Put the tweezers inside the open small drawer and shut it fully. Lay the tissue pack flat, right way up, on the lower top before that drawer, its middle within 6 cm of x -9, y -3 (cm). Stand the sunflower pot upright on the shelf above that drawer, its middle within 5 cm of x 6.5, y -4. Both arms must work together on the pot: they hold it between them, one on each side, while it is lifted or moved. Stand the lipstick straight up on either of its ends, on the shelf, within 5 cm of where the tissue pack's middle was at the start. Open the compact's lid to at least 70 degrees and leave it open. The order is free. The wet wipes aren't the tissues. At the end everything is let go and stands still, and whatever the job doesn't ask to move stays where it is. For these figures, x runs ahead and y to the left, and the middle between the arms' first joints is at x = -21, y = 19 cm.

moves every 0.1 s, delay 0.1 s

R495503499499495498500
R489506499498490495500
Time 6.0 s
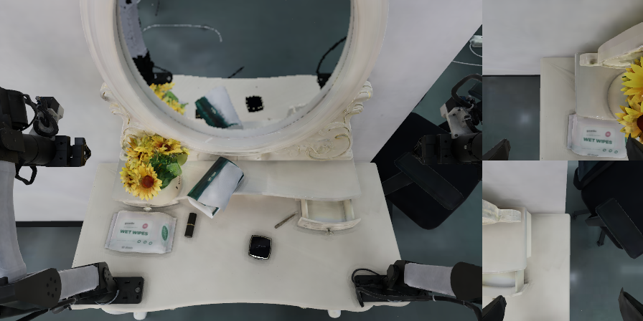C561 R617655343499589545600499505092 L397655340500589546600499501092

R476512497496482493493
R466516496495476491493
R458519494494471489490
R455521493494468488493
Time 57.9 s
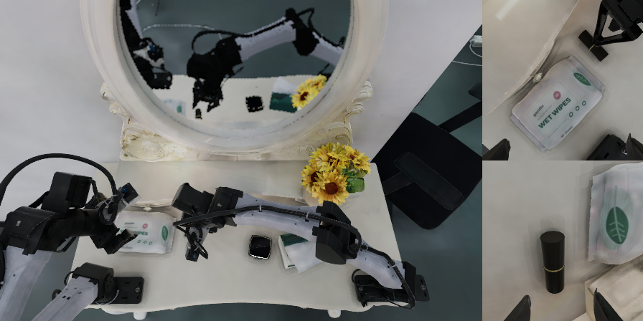C561 R464717318459590513410457510050 L427685308533589530565501424092

R502503499
R502502499
hold
hold
R499498500
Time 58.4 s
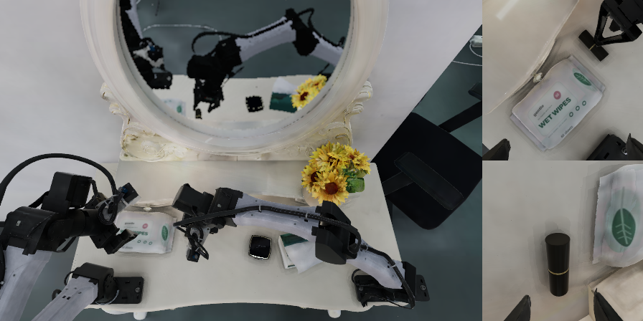C561 R465718318460591513410458510050 L427685308533590530565501424092

R500498500
R499498500
hold
hold
R500498500
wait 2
R499509500500500500495
R499520500499500499495
R499527500499500498493
R498532500499499497495
R496531501499500497494
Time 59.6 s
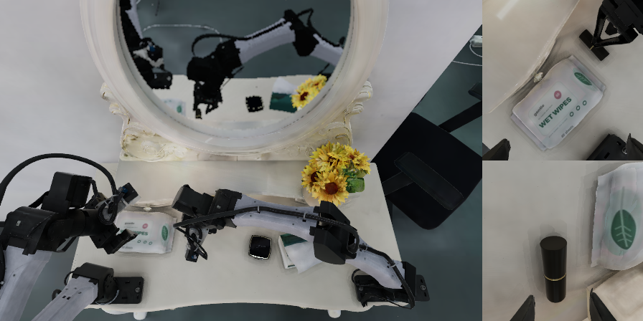C561 R463723318459590513410457510040 L427685308533590530565501424092

R495526502500500498500
R492517503
R491510503
R492504502
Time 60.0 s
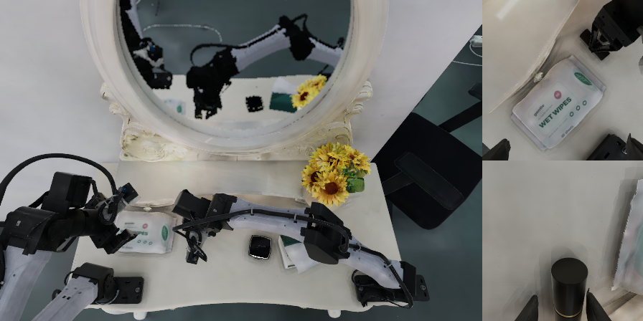C561 R463729318460591513409459510037 L427685308533590530565501424092

R496503501
R497503501500500501495
R497503501500500501495
R498504500500500500492
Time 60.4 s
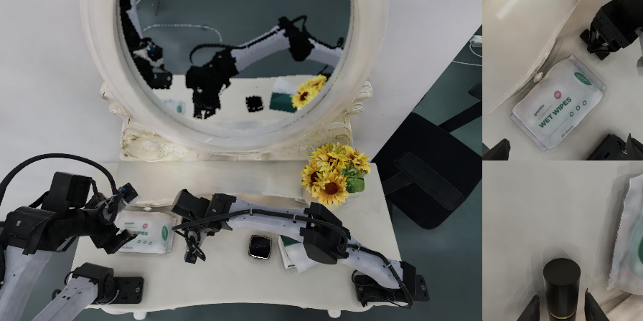C561 R462728319459590513410457510033 L427685308533590530565501424092

R499504500500500499492
R499504500500500500492
R499503500500500500492
R499502500500500500492
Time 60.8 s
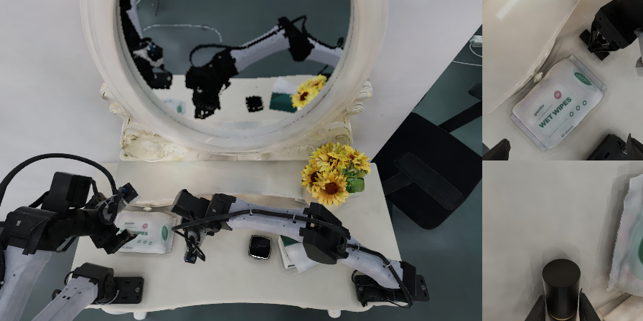C561 R462729319459590513410458510025 L427685308533590530565501424092

R499502500500500500495
R499502500500500500506
R499502500
R500502500
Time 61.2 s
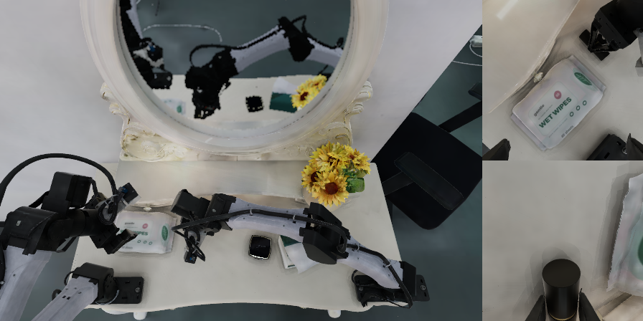C561 R461729319459590513410457510025 L427685308533590530565501424092

R500502500
R500502500
R501502500
hold
R501502500
R501502500
R501502500
R501502500
R501502500
R501502500
hold
R501502500
R501502500
hold
hold
hold
hold
R501502500
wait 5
R504495498498501500500
R507489496497502500500
R510482495494507502500
R513475494490513504500
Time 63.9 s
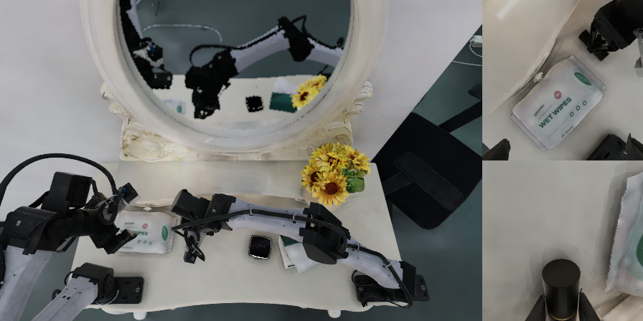C561 R462729319458590513411457512025 L427685308533590530565501424092

R512465495486519510500
R509456497483524516500
R507447499481527521500
R505437502480528524500
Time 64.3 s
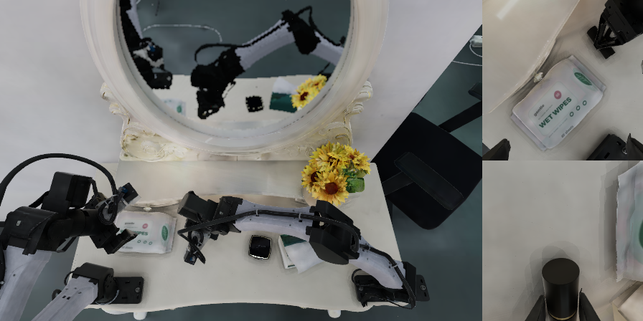C561 R466728316454588512418453533025 L427685308533590530565501424092

R504429507481528527500
R502423510482528530500
R503423511482528531500
R505427512481527530500
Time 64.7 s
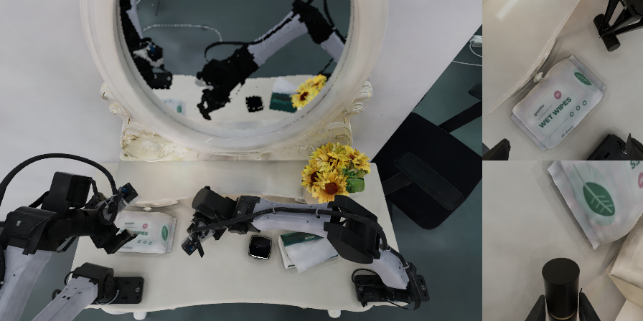C561 R467717319437576515445442560025 L427685308533590530565501424092

R508432514480526530500
R510435517480525530500
R511438521480525530500
R512440523480524531500
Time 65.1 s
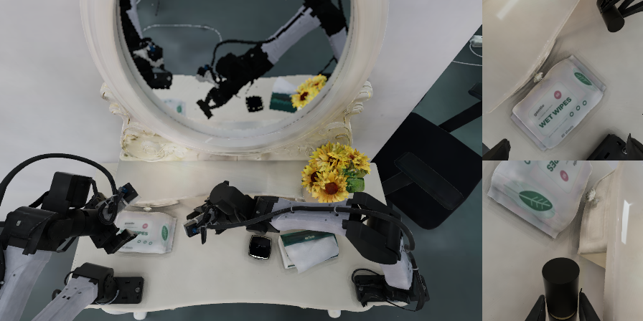C561 R469709324424560523479443580025 L427685308533590530565501424092

R513444526480524531500
R515447528480523531500
R515451529480523532500
R517452531480523533500
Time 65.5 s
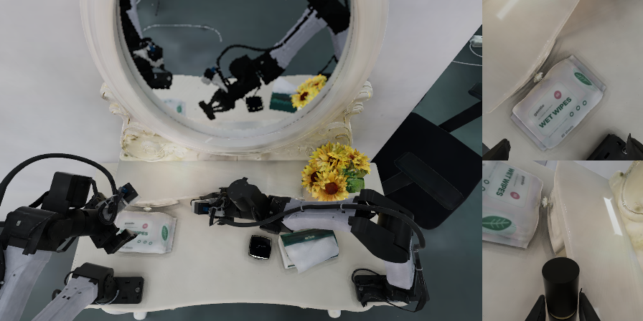C561 R472704329415543530511458590025 L427685308533590530565501424092

R519453536480522533500
R521456540481522533500
R520459542484520531500
R520466543487519528500
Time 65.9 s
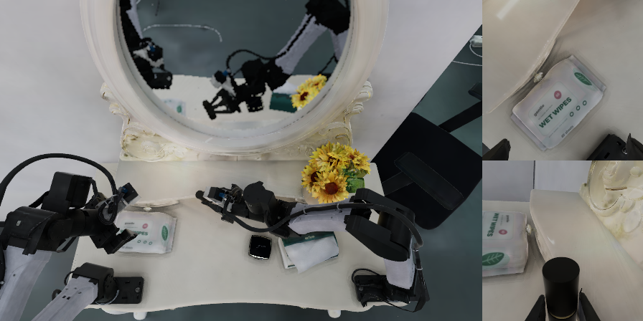C561 R475697335409518538535486592025 L427685308533590530565501424092

R519475541491517521500
R514490523491510514500
R507496509494505509500
R503494505497503507500
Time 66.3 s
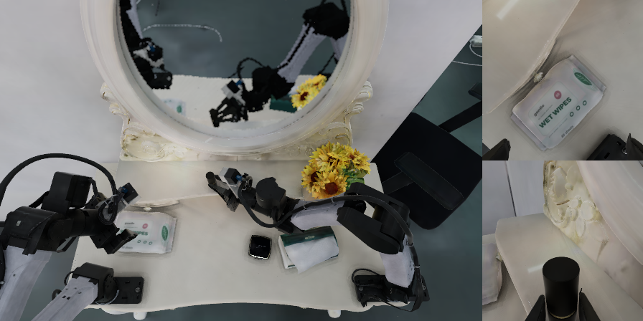C561 R479697343412509547547497588025 L427685308533590530565501424092

R503494504499502505500
R503496504499502503500
R503498503499502502500
R503499503
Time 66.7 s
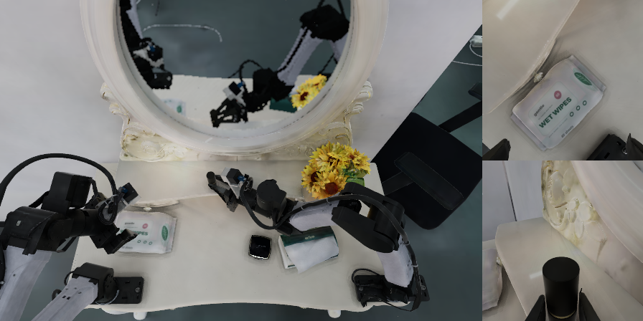C561 R479697343412507547547498588025 L427685308533590530565501424092

R504499503
R504499503
R504499503
R504499503
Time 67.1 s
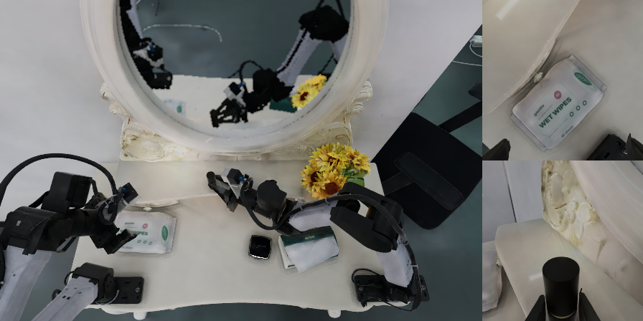C561 R479697344412506547547499588025 L427685308533590530565501424092

R504499503
R503499503
R503499502
R503499502
R502499501
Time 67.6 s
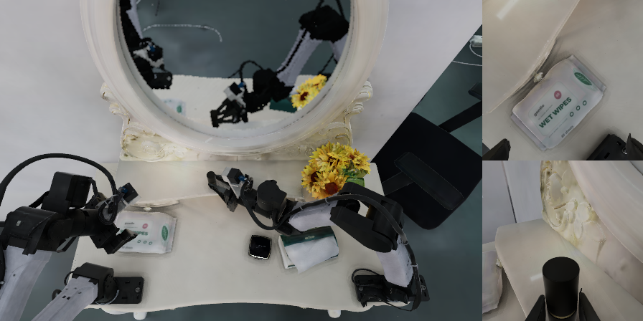C561 R479697344412506548548500588025 L427685308533590530565501424092

R502499500
R501499500500500500490
R500500500
R499500499500500500525
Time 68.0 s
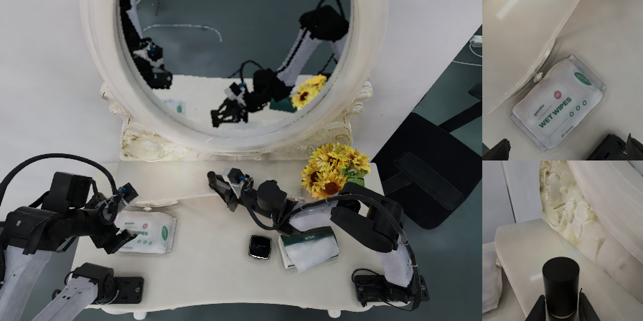C561 R479697344412506548548500588025 L427685308533590530565501424092

R499500499500500500526
R498495500501499502515
R496487501502499504500
R495488500502498504500
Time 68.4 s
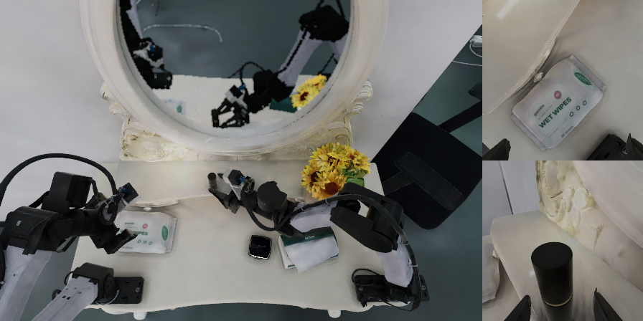C561 R480700344413510549549500587050 L427685308533590530565501424092

R495488500502498504500
R502488496502498503500
R509488492501498503500
R518488486504498501500
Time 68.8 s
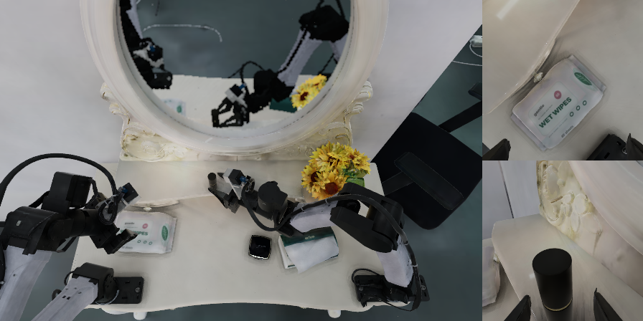C561 R481700343413508549549500587050 L427685308533590530565501424092

R524482482507497500500
R518484482511494493500
R508485483516491487500
R503485479519487482500
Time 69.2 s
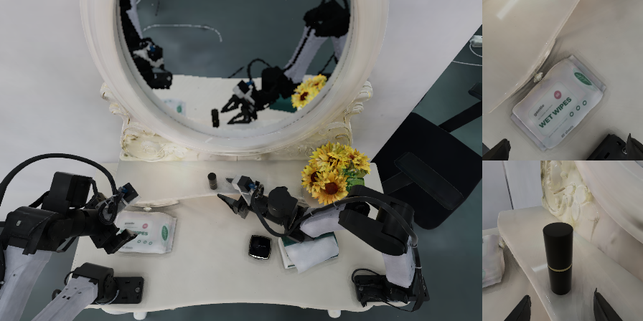C561 R487701339413514547546492588050 L427685308533590530565501424092

R503485475521485479500
R504486472522482478500
R503486470523479479500
R501488466523476480500
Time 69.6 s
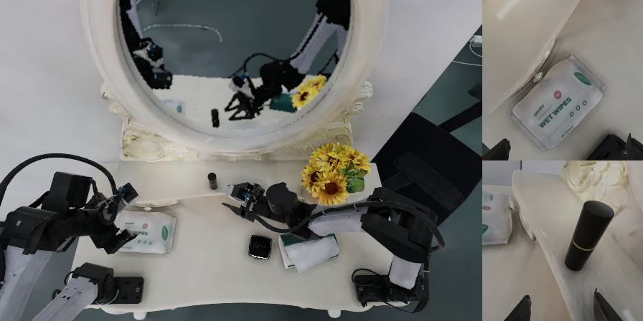C561 R491705333414535537527470591050 L427685308533590530565501424092

R500488466522475481500
R499485467521473482500
R497480469521472484500
R496476471521471486500
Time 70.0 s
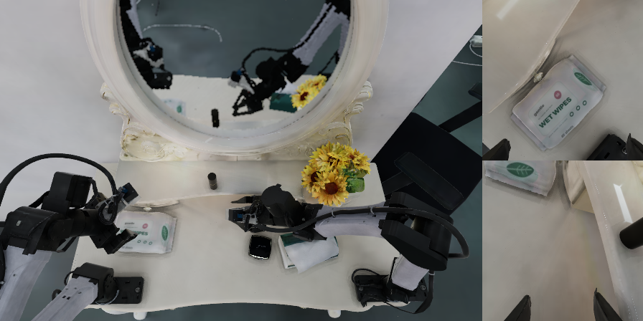C561 R496712322423559523493456590050 L427685308533590530565501424092

R497477471520471487500
R499480471519470487500
R500482472517470487500
R501483474516469488500 L508504499498502497500
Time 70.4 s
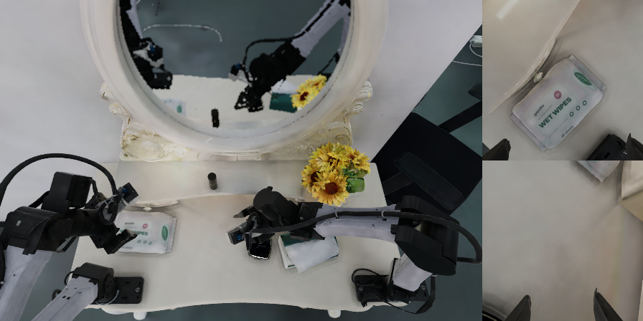C561 R500716313437577510457454578050 L427685308533590530565501424092

R501483476515469488500 L515508498497503494500
R503486477515468487500 L530517498496508491500
R504490478514468487500 L541523499496511488500
R506496482513469485500 L551529497496514486500
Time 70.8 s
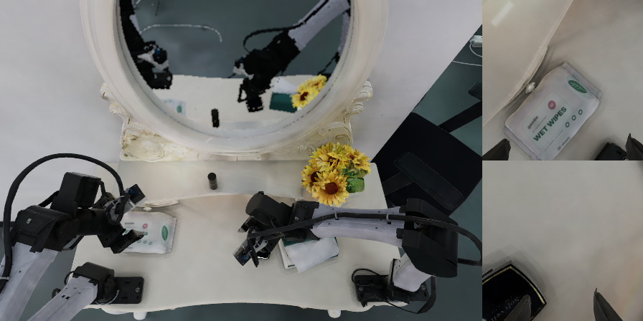C561 R506716305453588501428461557050 L434690309541587527558498418092

R509502484512469483500 L557532495496516485500
R510504487512469483500 L558532491496516485500
R511504490511469483500 L556532488495515486500
R511503493509471483500 L552530484495514488500
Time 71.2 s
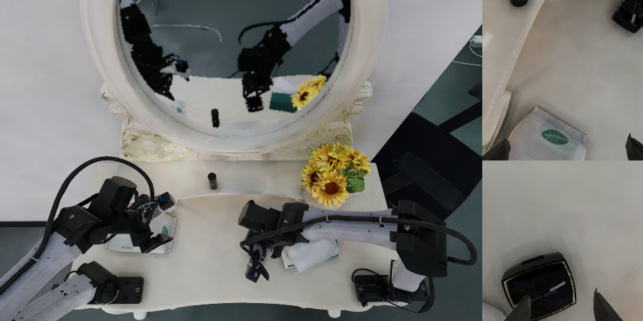C561 R513720299478597498407479531050 L454702310559579518539493408092

R512504494508472483500 L548528482495514489500
R509503496505477487500 L544525480497513489500
R507501496503481490500 L541524479497512490500
R507497500502488496500 L538523477497512491500
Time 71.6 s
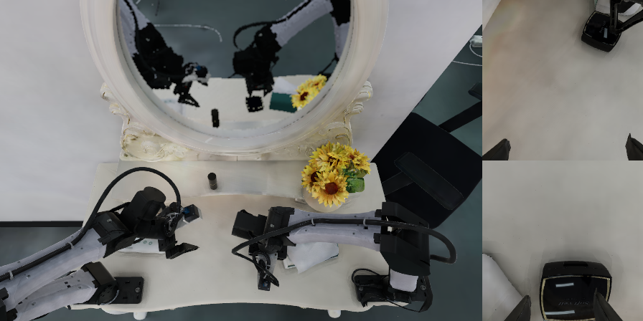C561 R519724297498600498400498509050 L471711307571570509521491403092

R507493503502492500500 L535522477497511491500
R510493503501494501500 L532520475497511491500
R516493503501496501500 L530520474497511492500
R518491504501496502500 L528519473498510493500
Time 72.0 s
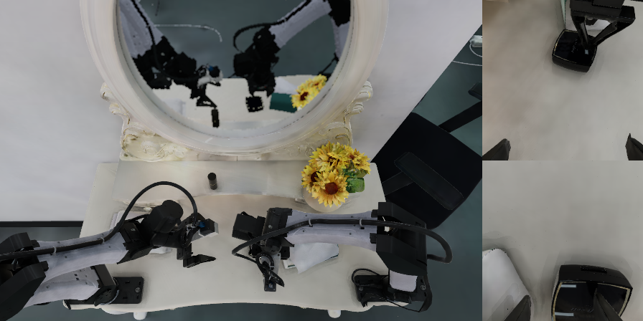C561 R523725297502600499400502504050 L484717301580560501507492401092

R520490506501497503500 L527518473498510493500
R521491507501497503500 L525516474499510492500
R522491506500498502500 L524514475500509492500
R519493504 L517511477499508494500
